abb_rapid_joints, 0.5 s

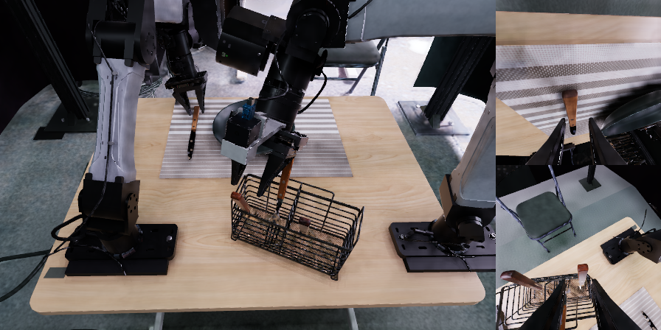R joints 75 100 92 -68 -38 -71, -9 72 205, -55 34 -76, 50 87 3, 39. L joints -9 135 111 -82 14 -7, 380 208 33, -30 -19 -93, 2 -98 19, 34. Camera -284 80 552, 67 -1 -75, -1 -100 1
T_ROB_R: MoveAbsJ [75.2,100.2,91.7,-67.9,-38.1,-70.9], vmax, fine, tool0;
T_ROB_R: g_MoveTo 39.0;
T_ROB_L: MoveAbsJ [-9.1,135.2,111.3,-81.8,13.7,-7.0], vmax, fine, tool0;
T_ROB_L: g_MoveTo 33.7;

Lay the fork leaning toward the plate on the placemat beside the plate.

T_ROB_R: MoveAbsJ [76.8,99.9,87.9,-61.8,-35.9,-68.0], vmax, fine, tool0;
T_ROB_R: g_MoveTo 40.2;
T_ROB_L: MoveAbsJ [-7.7,126.9,113.5,-89.4,11.5,-5.6], vmax, fine, tool0;
T_ROB_L: g_MoveTo 33.6;
